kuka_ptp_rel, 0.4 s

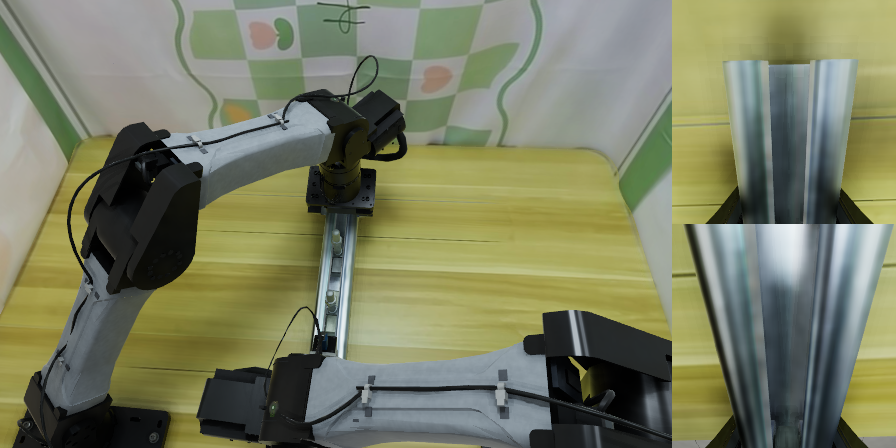R joints 87 104 67 -53 -1 88, 12 2 29, -2 -1 -100, -1 -100 1, 53. L joints -42 134 112 -61 -5 -41, 367 -1 28, 15 0 -99, -1 -100 0, 53. Camera -52 -44 695, 50 7 -86, 9 -100 -3

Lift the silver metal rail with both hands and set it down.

R: PTP_REL {A1 -0.08, A2 1.31, A3 -0.10, A4 0.12, A5 -0.06, A6 -0.45}
R: GRIP(92.2)
L: PTP_REL {A1 0.34, A2 0.95, A3 -0.51, A4 0.43, A5 1.54, A6 -0.21}
L: GRIP(91.9)
